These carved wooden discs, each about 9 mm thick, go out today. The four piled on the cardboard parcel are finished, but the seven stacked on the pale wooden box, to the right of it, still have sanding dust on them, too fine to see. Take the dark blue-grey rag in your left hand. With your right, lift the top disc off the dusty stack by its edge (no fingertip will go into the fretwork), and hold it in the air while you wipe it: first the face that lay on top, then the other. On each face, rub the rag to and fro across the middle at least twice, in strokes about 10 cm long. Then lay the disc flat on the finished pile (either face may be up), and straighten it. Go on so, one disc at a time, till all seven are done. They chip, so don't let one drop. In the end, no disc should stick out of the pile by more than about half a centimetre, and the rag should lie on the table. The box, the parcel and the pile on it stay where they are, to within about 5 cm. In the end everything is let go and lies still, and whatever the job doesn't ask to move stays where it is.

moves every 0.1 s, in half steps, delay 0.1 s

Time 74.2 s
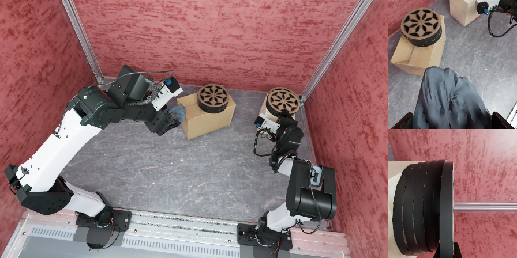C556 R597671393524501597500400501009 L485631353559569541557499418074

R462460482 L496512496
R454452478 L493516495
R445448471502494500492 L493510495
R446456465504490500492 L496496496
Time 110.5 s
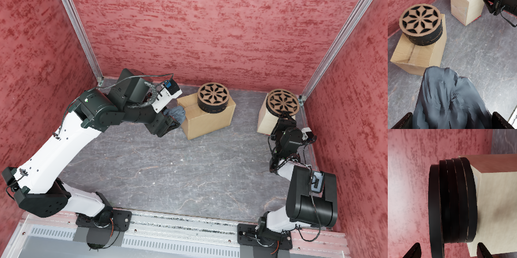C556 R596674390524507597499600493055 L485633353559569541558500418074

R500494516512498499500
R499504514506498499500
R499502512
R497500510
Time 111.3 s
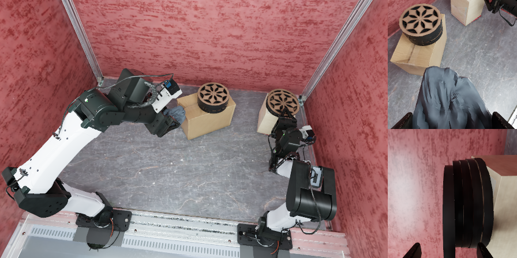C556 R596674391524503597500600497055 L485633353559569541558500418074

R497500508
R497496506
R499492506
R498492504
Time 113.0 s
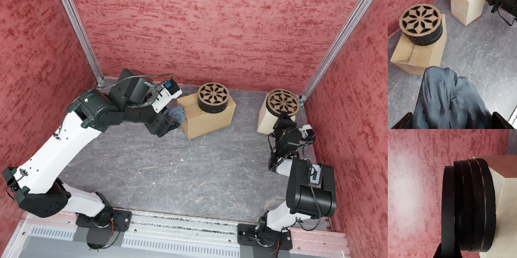C556 R597674392524502597500600498009 L485633353559569541558500418074

R500502500500500500492
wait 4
R481480490 L498492498
R462458482 L496486496
R454446476 L496482496
R443442467502494500492 L496482496
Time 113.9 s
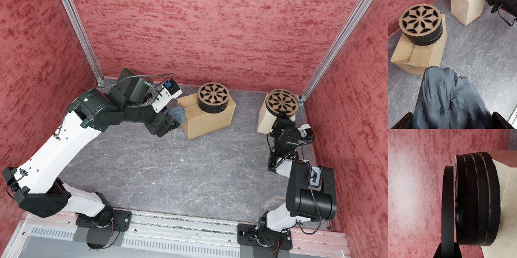C556 R591669392521501598500600499009 L485632353559569541558500418074

R444458461498490500492 L496490496
R438476458494484501492 L496496496
R429488455492478501492 L498498496
R423496455492476501492 L498496496
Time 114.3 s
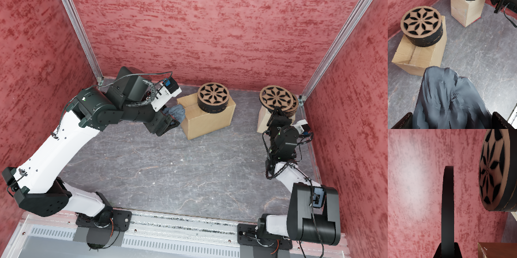C556 R582659386514497599500600503009 L485631353559569542558500418074

R419500456490472501492 L498496496
R415500456492472501492 L500496498
R415500454492470501492
R415502454492470501492
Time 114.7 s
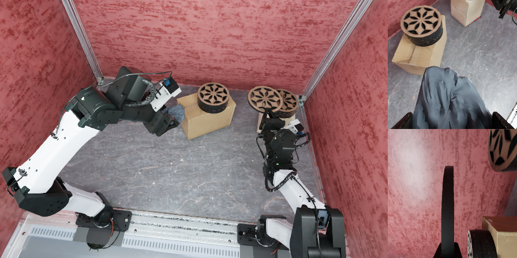C556 R569655380499497600500600503009 L484631353559569541558500418074

R417504456492472501492
R417504456492472499492
R417506456492472499492
R419506456492472499492
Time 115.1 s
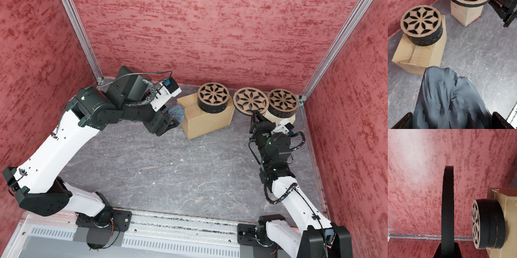C556 R555652374483497599500600502009 L484631353559569541558500418074

R421504453494472499492
R421502455494472499492
R421498455496474498492
R421494455496474498492
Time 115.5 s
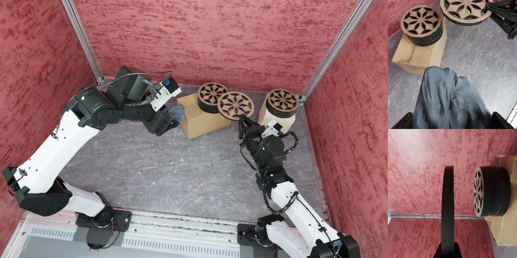C556 R541651368467499595500600501009 L484631353559569541558500418074

R423488455498474500492
R453484470500484500492
R461478474502488502492
R461474476504488502492
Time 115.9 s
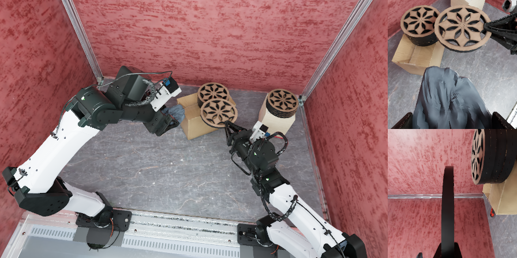C556 R530652362455502589501600498009 L484631353559569541558500418074

R457472474504488502492
R472474481504492502492
R483476486504496502492
R487480489504496502492
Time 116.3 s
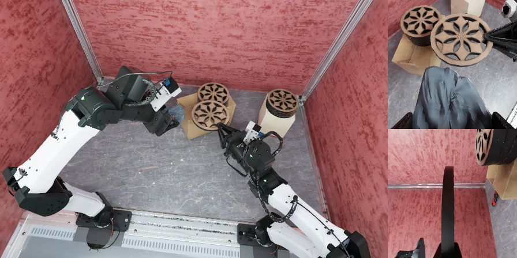C556 R523650359448501586500600499009 L484631353559569541558500418074

R483480488
R483480488502496502492
R485480489502496502492
R489482493
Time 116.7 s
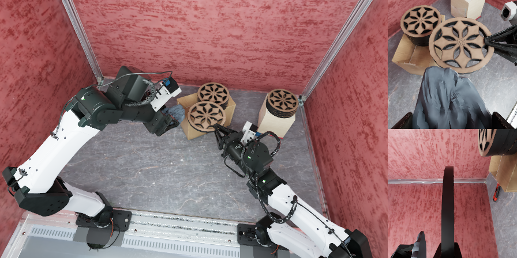C556 R520649357445501583500600499009 L484631353559569541558500418074

R489484493502498502492
R487484491502496502492
R493484495
R498484496
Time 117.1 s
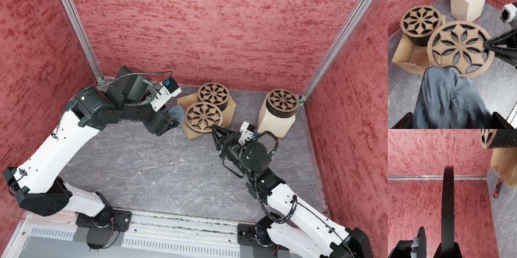C556 R518649356443501582500600499009 L484631353559569541558500418074

R500484496
R500484496
R500484496
R500484498
R502486498
R502490498
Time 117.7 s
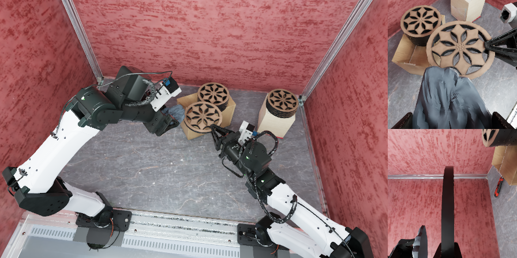C556 R517648356443500582500600500009 L484631353559569541558500418074

R504494498
R504496498
R504496500
hold
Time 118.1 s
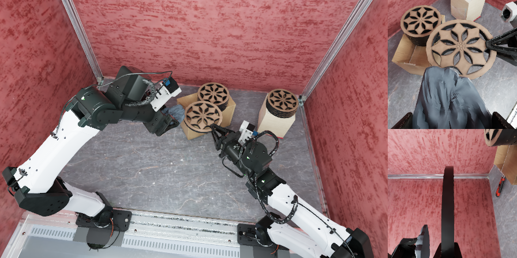C556 R518647356443500582499600500009 L484631353559569541558500418074

hold
hold
L519516512
L539534526
L545544532
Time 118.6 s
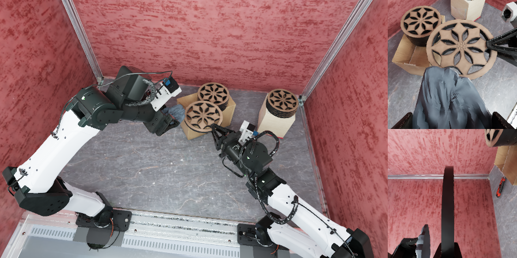C556 R518647356443500582499600500009 L486631354560568542557500418074

L558556539
L563554544
L565548546
L565550548
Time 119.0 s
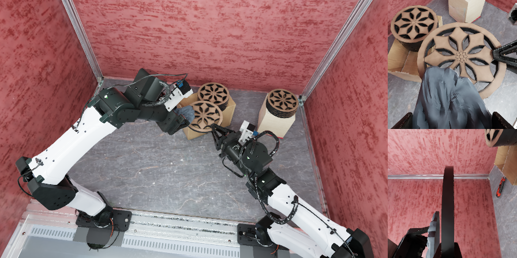C556 R518647356443500582499600500009 L495639360560570540556499417074

L565554548
L554546539
L509538509
R498492500 L466534477
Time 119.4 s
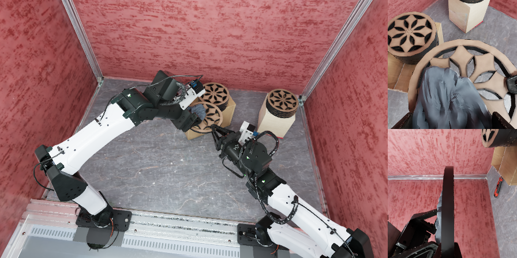C556 R518649356443502582501600498009 L504645366561568541556499417074

R498488498 L433532454
R498480498508500503492 L461522476497498506490
R500478498509500505492 L507516505495498507490
R500482500506500503492 L548520536495498509490
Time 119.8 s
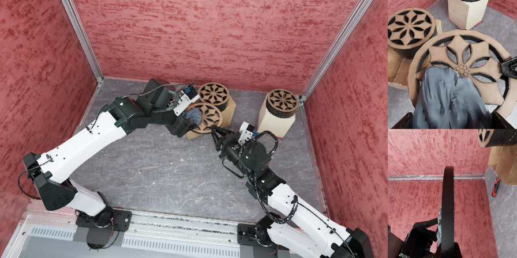C556 R518649356443502582501600498009 L499645362562566542556499417074

R500488498 L565526546493498509490
R500490498 L565528548493498509490
R500490498 L564528542493498509490
R498492498 L562530542493498511490
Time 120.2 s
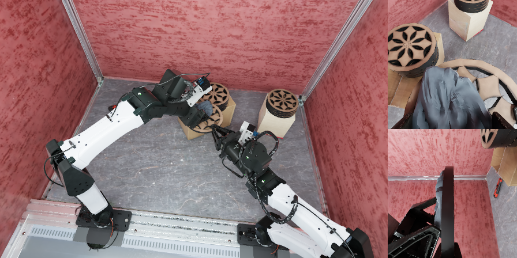C556 R518648356444501583500600499009 L512644372563565542556499417073

R498492498 L562532540493498511490
R500494498 L560534540493496511490
R500496498 L511538505493496513490
R500496498 L461540472491496513490
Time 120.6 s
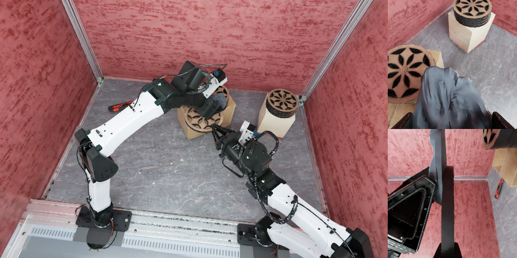C556 R518648356444501583500600499009 L523644380564564543556500417074

R500494498 L425540447491498513490
R502488500 L407534435491498513490
R504486502504504502492 L403532433491498513490
R504486502504504502492 L408534437491500513490
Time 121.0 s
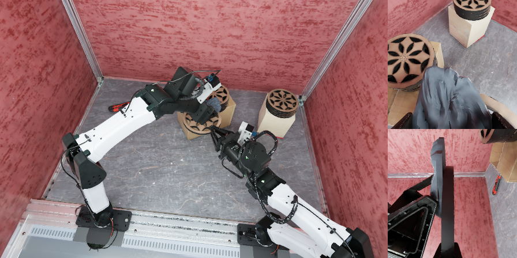C556 R517649355442502581501600498009 L513645372563565543557499418074

R506488503504504502492 L408536439491500513490
R506490503504504502492 L406538441493500513490
R506492503 L406540439493500513490
R504492502 L455536472491500515490
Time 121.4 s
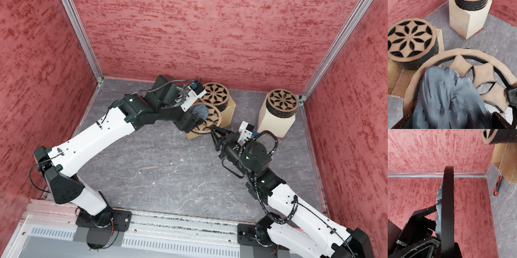C556 R517648355442501581502600500009 L501644363563564544558499418074

R502494502 L505534506491502515490
L543536532489502515490
R496506498 L558542543489502515490
R492506497496494500492 L560544540489500515490
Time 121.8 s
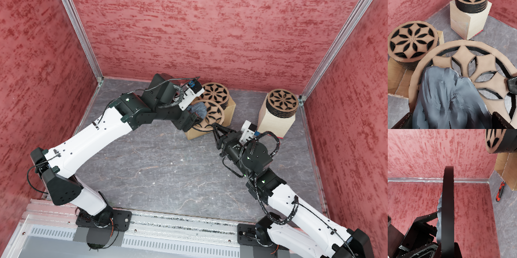C556 R519647356446499584501600501009 L506642368564563544557499418074

R489506495496494500492 L558544539489500515490
R489506495496494500492 L562546536489500515490
R492506497498494500492 L562546536489500515490
R492506497 L562548536489498515490
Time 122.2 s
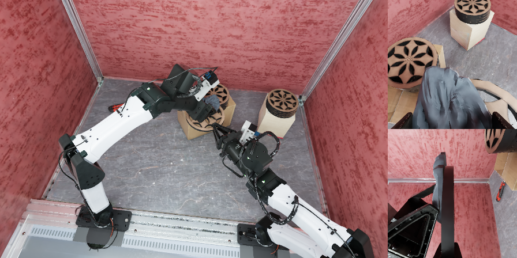C556 R519647356445499584499600501009 L518642377564563544556500417074

R494504499 L510550503487498515490
R496506500 L461552470487498515490
L422550443487498515490
R504494502 L407538433489498513490
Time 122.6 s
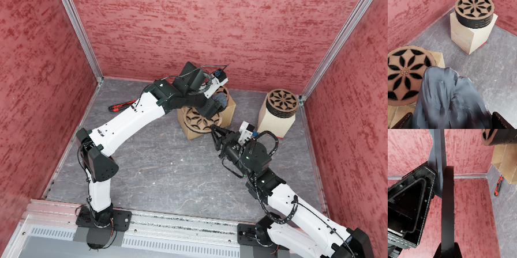C556 R516649355441502580500600497009 L519645377563564544557500418074

R511488505506506499492 L405534431489500513490
R513490507504508500492 L407538435491500513490
R511492505504508500492 L410536438491500513490
R511494505502508500492 L406536439491500513490
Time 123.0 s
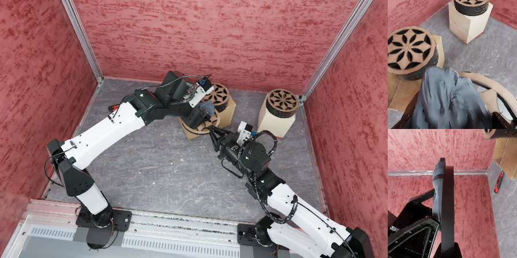C556 R516648355440501580501600499009 L507644368563564544557500418074

R511494505502506502492 L406534439489500513490
R506496501 L410500440489502515490
L414464442489502515490
R502506500 L412438438489502515490
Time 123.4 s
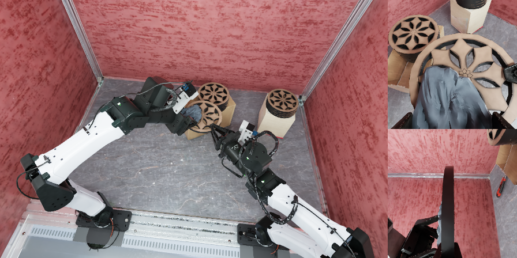C556 R517645355443497582499600503009 L496640361563564544558500418074

R498520502492500499492 L403426429491502513490
R494540503487498493492 L420456439491502511490
R492554503483496490492 L443486453493502511490
R492554503483496490492 L467512471491504511490
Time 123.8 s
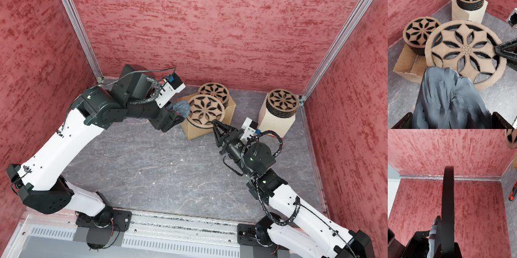C556 R518641355444491583495600507009 L486628354562566544558499419074

R492552503483496490492 L482520484493502511490
R492546501487496489492 L489512489497502506490
R494536499489498491492 L491508493
R496524498493498495492 L493506495
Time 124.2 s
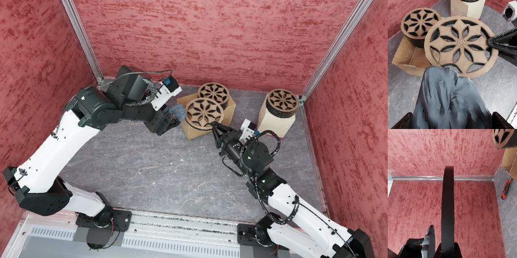C556 R518645356444498583498600501009 L485630353560569541558499418074

R498514498 L493504495
R498508498 L496502496
L496500496
hold
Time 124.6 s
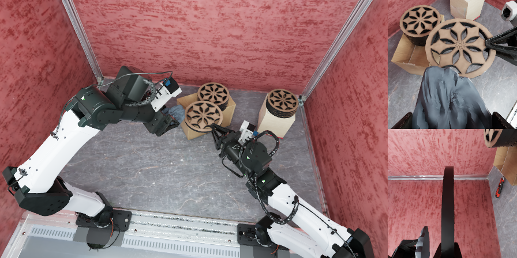C556 R518647356443501582500600499009 L484631353559569541557500418074

hold
hold
hold
L500504502
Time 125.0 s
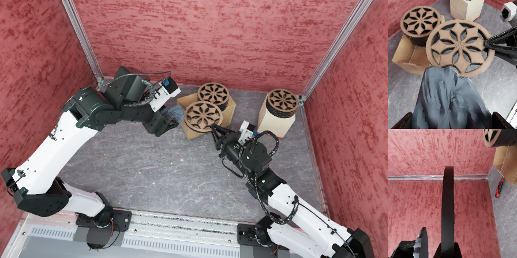C556 R518648356443501582500600499009 L484630352559569541557500418074

L502504502
hold
hold
hold
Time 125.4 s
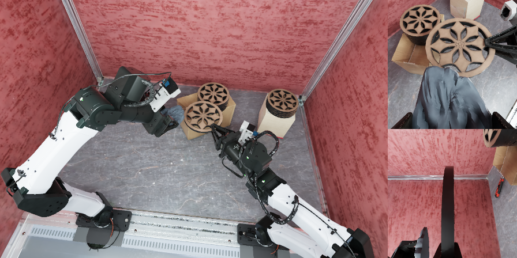C556 R518648356443501582500600499009 L484631352559569541557500418074

hold
R500496500527500463492
R500498500553502427492
R500498500574502394492
R500496500585502379492
R500492500590502373492
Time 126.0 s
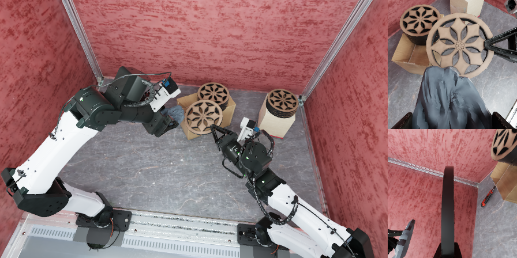C556 R518649356443501582538589525009 L484631352559569541557500418074

R500492500594502368492
R500492500594502366492
R500492500596502366492
R500492500595502364492
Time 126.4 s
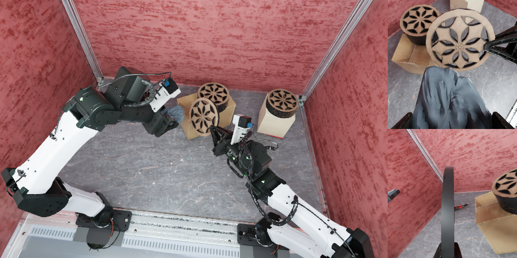C556 R518649356444501583578532553009 L484631352559569541557500418074

R500492500595502364492
R500492500596502366492
R502492502594502366492
R502492502594502366492
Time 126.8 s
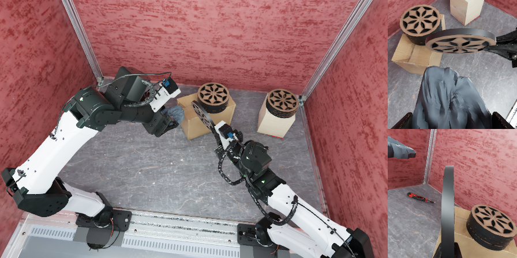C556 R518649356444501583573455551009 L484631352559569541557500418074

R500492500594502366492
R500492500594502366492
R500492500594502366492
R500492500567502405492 L522516516
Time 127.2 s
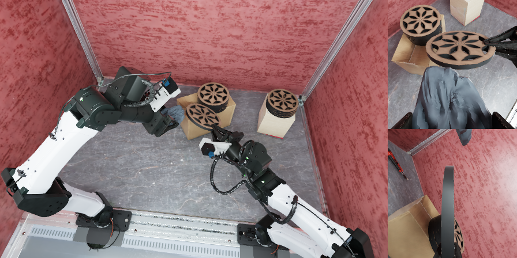C556 R518648356443501582525405518009 L484630352559569541557500418074

R500492500543500442492 L541534530
R500492500521500472492 L554544539
R500492500511500489492 L565546546
R500492500506500495492 L569538546
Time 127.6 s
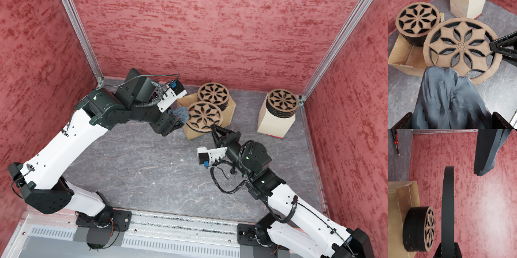C556 R518648356443501582500400501009 L490638357558571540557499418074

R500492500 L569532546
R500492500 L569534546
R500492500 L569538546
R500492500 L556532539
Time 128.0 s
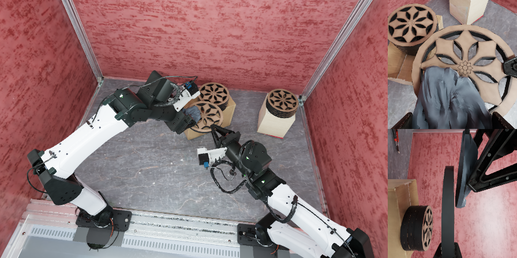C556 R518649356443501582498400500009 L500644364559570540557500418074

R500490500 L511528507
R500486500 L465528475
R500484500505500506492 L435528454496500504490
R502476500507502507492 L465514473494500505490
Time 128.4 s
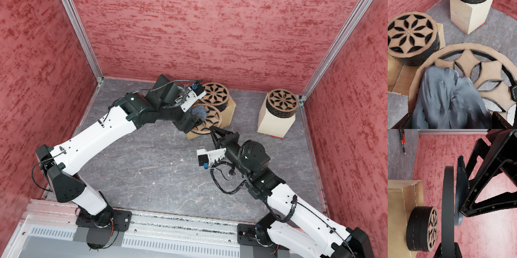C556 R517651356442504581496400503009 L501647364561567543557500418074

R504472500507502507492 L510510501493500507490
R504478502505502508492 L549516531493500509490
R504484500505502506492 L566520544493500509490
R502484498 L566522544493500509490
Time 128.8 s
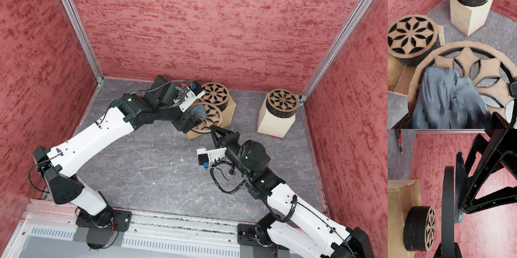C556 R518649356444502583498400501009 L506645368562566543557500418074

R500486498 L566522540491500509490
R500486498 L566524540491500509490
R498488496 L564526540491498511490
R498490496 L562530536491498511490
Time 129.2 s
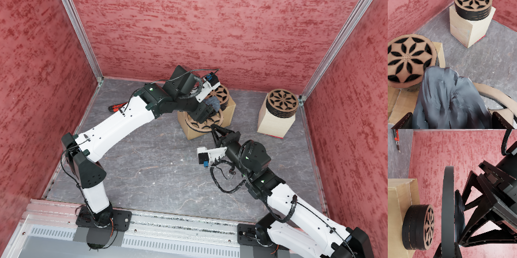C556 R518649356444501583500400501009 L518645377563564543557499418074

R498492498 L512534503491498513490
R500494498 L461538470489498513490
R498494498 L424538445489498515490
R500490500 L407532433489500515490
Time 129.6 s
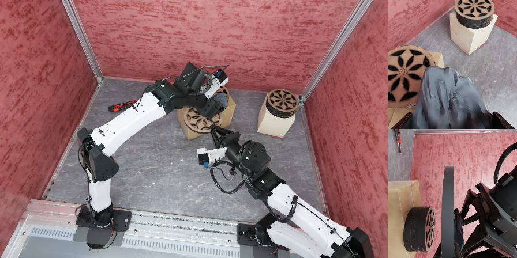C556 R517649355441502581499400502009 L520646378563564544557499418074

R506486503506504501492 L405532431489500515490
R509488505504504502492 L407534435489502513490
R509490505504504502492 L408536437489502513490
R509490505 L406538439489502515490
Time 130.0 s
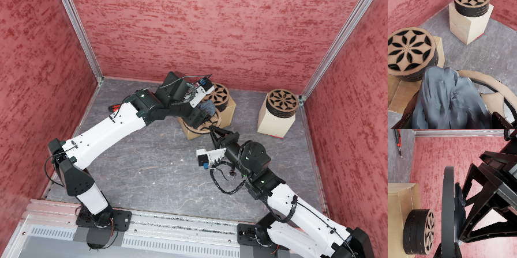C556 R517649355441501581499400501009 L508645368564563544558499418074

R506492503 L408540437489502515490
R506492503 L457536468490502517490
R504496504 L506534499490504517490
R504500502 L545534528488504517490
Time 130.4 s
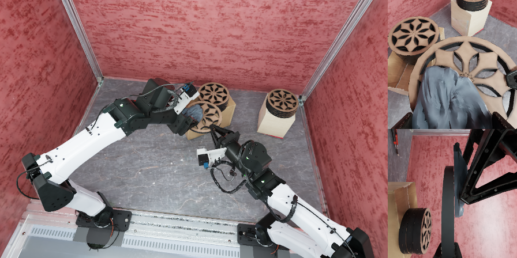C556 R518647356443499582499400498009 L501643364564562545558500419074

R498504498 L560540538488502517490
R487506491496492500492 L562542538488502517490
R483506490496490500492 L561542532488502517490
R483504490496490500492 L563542532488502517490
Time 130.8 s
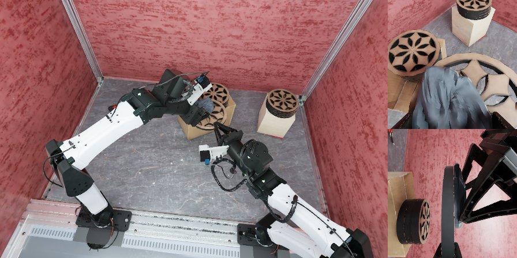C556 R521647358447499585500400498009 L512643373563563545558500418074

R483504490498490500492 L564542534487500515490
R487504491498492498492 L562544534487500515490
R491504495 L512546501487500515490
R498504498 L463548467485500515490
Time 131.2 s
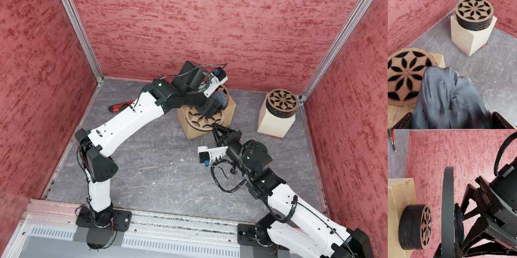C556 R519648357444499583501400500009 L523644381564563545557501418074

L424544441485500515490
R506492503506504497492 L409534432487500513490
R515488511506510499492 L407532429489502513490
R517490512506512499492 L409534430489502513490
